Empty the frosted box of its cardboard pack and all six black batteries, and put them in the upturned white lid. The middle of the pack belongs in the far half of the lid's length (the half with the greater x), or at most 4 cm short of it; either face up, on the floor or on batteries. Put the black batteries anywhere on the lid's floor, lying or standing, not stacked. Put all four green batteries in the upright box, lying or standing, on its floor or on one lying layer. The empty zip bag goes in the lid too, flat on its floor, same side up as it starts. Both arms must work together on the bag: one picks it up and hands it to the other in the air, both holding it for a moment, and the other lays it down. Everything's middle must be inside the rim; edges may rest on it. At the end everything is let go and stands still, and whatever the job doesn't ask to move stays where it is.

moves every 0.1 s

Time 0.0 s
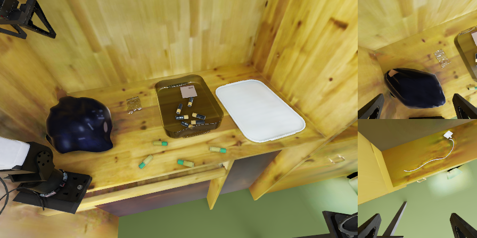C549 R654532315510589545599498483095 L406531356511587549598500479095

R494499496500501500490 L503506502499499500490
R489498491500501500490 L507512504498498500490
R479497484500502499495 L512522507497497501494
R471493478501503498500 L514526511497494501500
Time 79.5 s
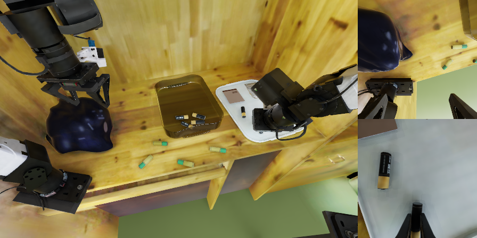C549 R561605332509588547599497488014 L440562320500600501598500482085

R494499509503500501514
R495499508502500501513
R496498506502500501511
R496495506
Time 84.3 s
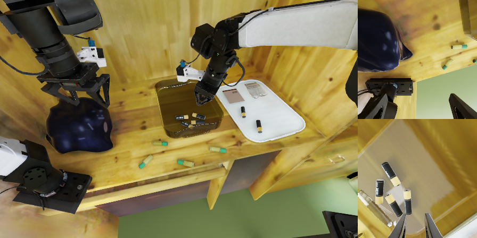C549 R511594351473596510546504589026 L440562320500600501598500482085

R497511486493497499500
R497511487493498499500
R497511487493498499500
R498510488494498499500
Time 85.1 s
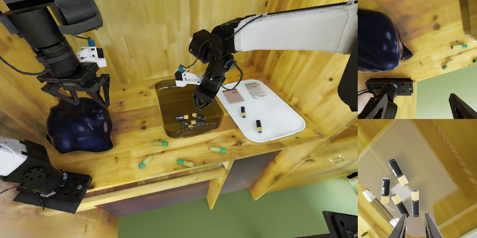C549 R510596348473596504544509589026 L440562320500600501598500482085

hold
hold
hold
R500497502
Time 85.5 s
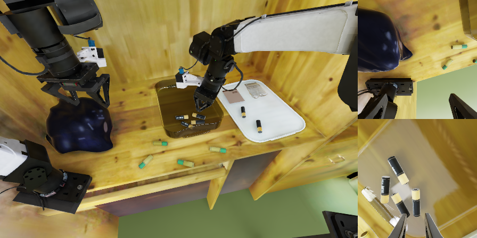C549 R510597347474597502544510589026 L440562320500600501598500482085

R499496503
R500496503
R500496502
R500496502
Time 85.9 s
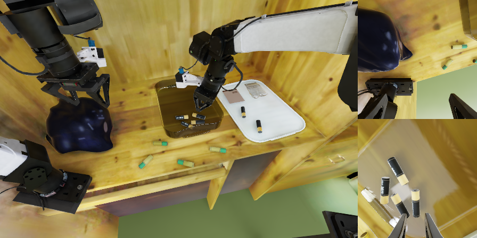C549 R510597347474596503544509589026 L440562320500600501598500482085

R500496501
R500497501
R500497501
R499501500501499500500
R497506499
R495511499
R494514500
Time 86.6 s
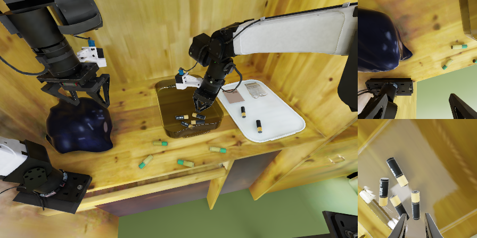C549 R510599347473596503544509589026 L440562320500600501598500482085

R493515500
R494518500
R496519500
R497520500
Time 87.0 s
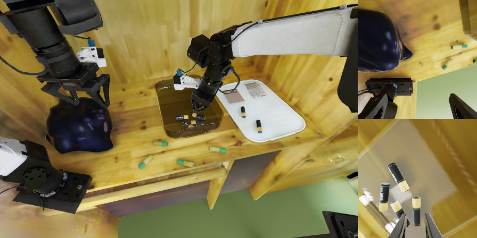C549 R508599348472596505543508590026 L440562320500600501598500482085

R497522499
R498524499498500497500
R499526498497500497500
R499528497497500497500
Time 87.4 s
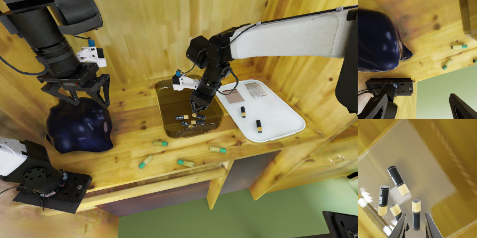C549 R507600348471596506543508590026 L440562320500600501598500482085

R499526498497500497500
R499524498497500497500
R500522497497500497500
R500520498498500497500
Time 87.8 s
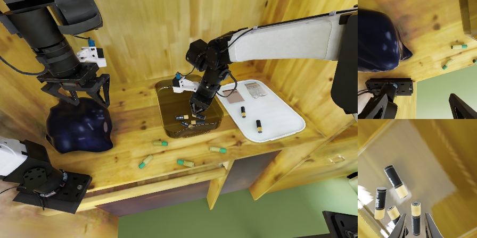C549 R507602348472596505543508590026 L440562320500600501598500482085

R500517498498500498500
R500517498498500498500
R501516498498500498500
R501512498
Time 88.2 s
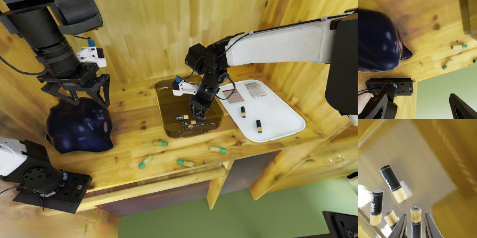C549 R506606348473596504543509590026 L440562320500600501598500482085

R501506499
hold
hold
hold
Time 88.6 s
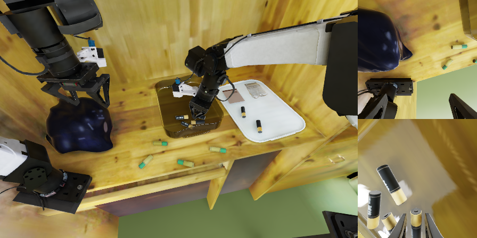C549 R506607348473596503543509590026 L440562320500600501598500482085

R501499500500501499480
R500498500500501500480
R500498500500500500491
R500498500500500500493
